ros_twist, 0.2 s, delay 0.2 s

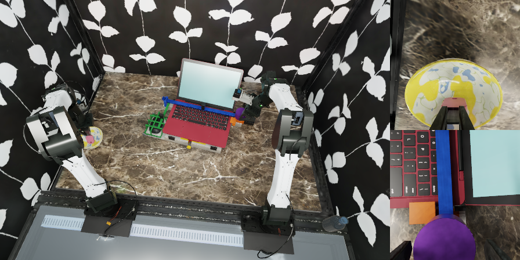R 471 -212 89, 13 46 -88, 97 -25 1, 76. L 290 480 83, -1 0 -100, 34 -94 -1, 11. Camera -175 -28 909, 54 4 -84, 9 -100 2

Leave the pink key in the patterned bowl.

right_twist: {linear: {x: -0.002, y: 0.000, z: -0.005}, angular: {x: -0.01, y: 0.03, z: 0.00}}
right_gripper: {position: 0.076}
left_twist: {linear: {x: 0.001, y: 0.000, z: -0.024}, angular: {x: 0.00, y: 0.00, z: 0.00}}
left_gripper: {position: 0.000}
